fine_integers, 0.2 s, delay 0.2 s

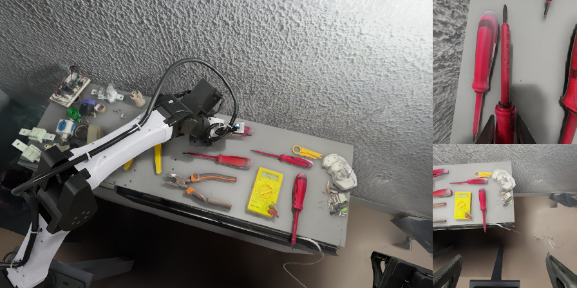R 273 -352 319, 50 1 -87, 0 -100 -1, 92. L 506 35 34, 28 -28 -92, -94 -25 -22, 21. Camera 216 -70 750, 34 11 -93, 31 -95 0
27305,-35174,31894,-30247,40,-8134,9180,50597,3535,3449,23737,-18968,6252,2139

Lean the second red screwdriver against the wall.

27309,-35173,31897,-30246,39,-8137,9180,51057,-770,9092,24337,-14703,10480,0
